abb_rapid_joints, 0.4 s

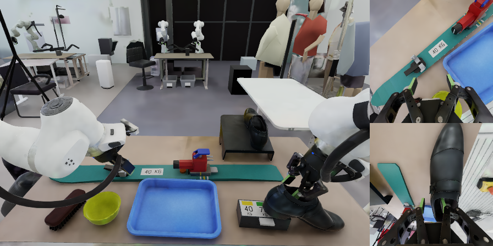R joints -4 -32 9 -161 33 133 72, 363 -320 116, 11 33 -94, -99 -4 -13, 45. L joints -19 -16 -2 -158 -1 171 15, 464 227 111, 44 -17 -88, -53 -84 -10, 82. Camera -99 1 590, 88 1 -47, 1 -100 0
T_ROB_R: MoveAbsJ [-3.6,-32.2,8.6,-161.4,33.1,132.9,71.9], vmax, fine, tool0;
T_ROB_R: g_MoveTo 44.6;
T_ROB_L: MoveAbsJ [-19.5,-15.9,-1.6,-157.9,-0.6,170.8,14.7], vmax, fine, tool0;
T_ROB_L: g_MoveTo 81.6;

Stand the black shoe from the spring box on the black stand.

T_ROB_R: MoveAbsJ [-2.5,-30.1,9.1,-162.0,35.0,136.1,70.8], vmax, fine, tool0;
T_ROB_R: g_MoveTo 4.2;
